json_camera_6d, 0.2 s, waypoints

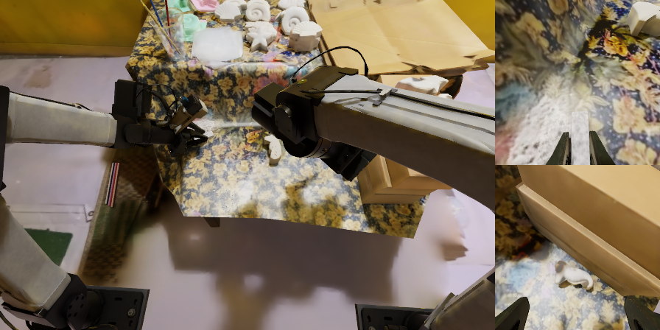R 198 -41 489, 65 -1 76, 57 67 -48, 88. L -120 -77 642, 73 -1 69, 41 81 -42, 20. Camera 551, -3 -44 -90
{"right": {"position": [0.198, -0.041, 0.489], "rotation": [0.501, -0.745, -0.440, 0.570, 0.667, -0.479], "gripper": 0.088}, "left": {"position": [-0.120, -0.077, 0.642], "rotation": [0.548, -0.590, -0.593, 0.412, 0.807, -0.422], "gripper": 0.020}}

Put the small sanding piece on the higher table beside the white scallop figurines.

{"right": {"position": [0.202, -0.032, 0.522], "rotation": [0.638, -0.563, -0.525, 0.368, 0.823, -0.434], "gripper": 0.089}, "left": {"position": [-0.122, -0.081, 0.634], "rotation": [0.548, -0.587, -0.595, 0.408, 0.809, -0.422], "gripper": 0.007}}
